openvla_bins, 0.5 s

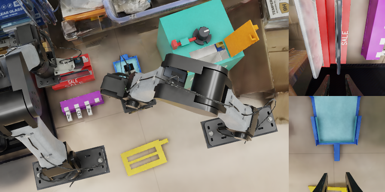R -20 23 1089, 0 16 99, 96 -28 5, 31. L -296 -66 1072, 0 15 99, 25 96 -15, 27. Camera 1157, 0 -17 -99

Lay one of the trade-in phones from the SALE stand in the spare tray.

128 130 140 128 128 128 83 128 127 128 128 128 128 73
